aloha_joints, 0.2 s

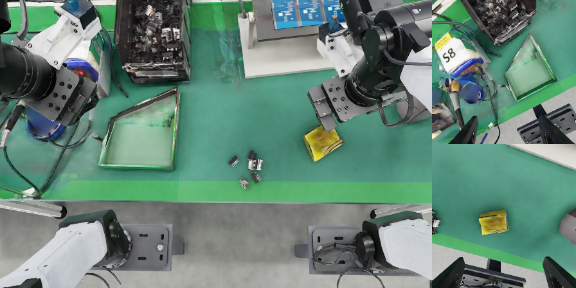R joints 14 78 61 -70 1 -8, 226 -176 132, 7 1 -100, 38 -93 2, 89. L joints 10 68 73 -80 7 43, 222 247 223, 28 -7 -96, -54 -83 -10, 71. Camera -4 2 712, 28 6 -96, 1 -100 -6
[0.174, 1.183, 1.279, -1.400, 0.125, 0.744, 0.75, 0.244, 1.353, 1.071, -1.222, 0.013, -0.147, 0.94]

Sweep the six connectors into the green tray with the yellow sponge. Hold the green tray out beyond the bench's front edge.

[0.131, 1.139, 1.181, -1.381, 0.133, 0.888, 0.71, 0.313, 1.458, 1.003, -1.151, 0.011, -0.142, 0.94]
